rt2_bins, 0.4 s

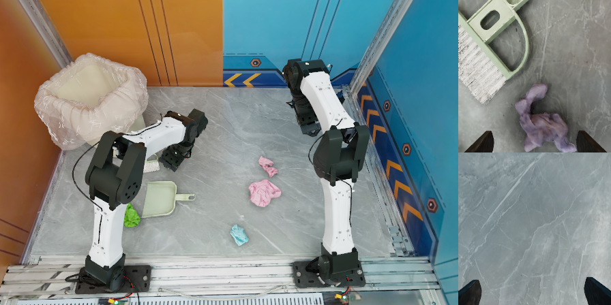R 451 -301 140, 5 -40 -92, -99 -12 -1, 91. L 386 170 29, 19 36 -92, 87 -49 -1, 72. Camera -110 1 851, 53 -3 -85, -3 -100 2

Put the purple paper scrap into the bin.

0 128 128 128 128 128 128 2 128 128 119 128 128 128 59
